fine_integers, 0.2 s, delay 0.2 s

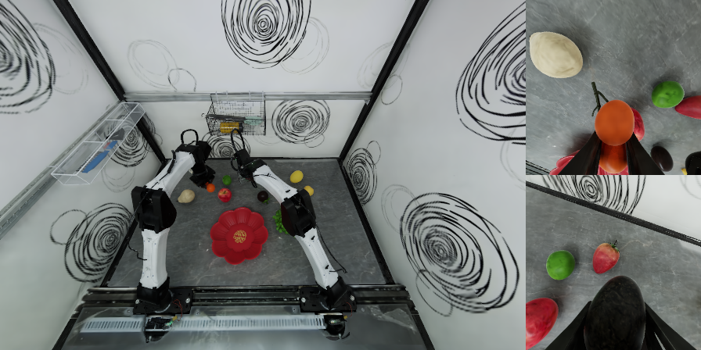R 526 9 107, 59 12 -80, 31 -95 8, 60. L 460 209 112, 10 0 -100, 77 -63 8, 26. Camera -57 -60 799, 64 -1 -77, -1 -100 0
52602,855,10722,-29149,-5122,-9848,6004,45995,20879,11193,27920,13356,1359,2600

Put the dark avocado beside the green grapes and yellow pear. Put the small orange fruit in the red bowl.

51228,593,13037,-29290,-5046,-9785,1920,44788,21161,12412,28126,13447,986,0
